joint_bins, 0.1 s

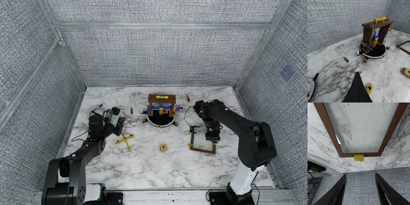R joints 19 105 78 -76 22 -55, 286 -274 94, -8 -43 -90, 97 -23 3, 62. L joints 2 79 29 23 34 16, 367 221 141, 76 -54 -36, -58 -82 -1, 0. Camera -119 60 885, 63 0 -78, -1 -100 0

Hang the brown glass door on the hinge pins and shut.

128 129 128 128 128 128 166 128 128 128 128 128 128 0
